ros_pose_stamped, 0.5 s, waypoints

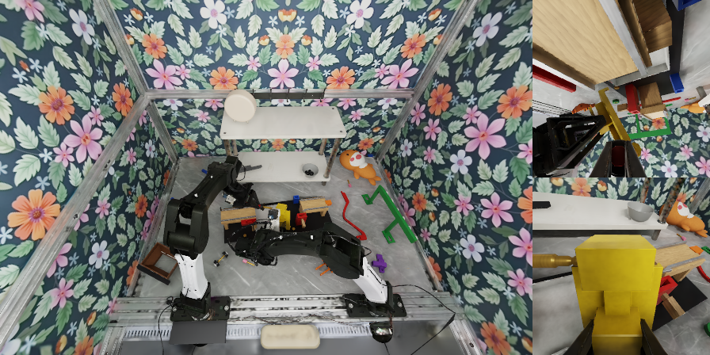R 280 19 112, 86 -36 -37, -32 -93 18, 36. L 341 110 152, -10 -64 -76, 95 -30 12, 13. Camera -125 84 908, 63 -1 -78, -2 -100 0
right_pose: {position: {x: 0.2805, y: 0.0188, z: 0.1120}, orientation: {x: 0.822, y: -0.085, z: 0.538, w: 0.165}}
right_gripper: {position: 0.0363}
left_pose: {position: {x: 0.3412, y: 0.1102, z: 0.1515}, orientation: {x: 0.769, y: 0.539, z: -0.239, w: 0.248}}
left_gripper: {position: 0.0133}

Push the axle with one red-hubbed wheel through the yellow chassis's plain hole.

right_pose: {position: {x: 0.2801, y: 0.0196, z: 0.1121}, orientation: {x: 0.823, y: -0.089, z: 0.537, w: 0.166}}
right_gripper: {position: 0.0201}
left_pose: {position: {x: 0.3359, y: 0.1014, z: 0.1551}, orientation: {x: 0.771, y: 0.537, z: -0.235, w: 0.248}}
left_gripper: {position: 0.0000}
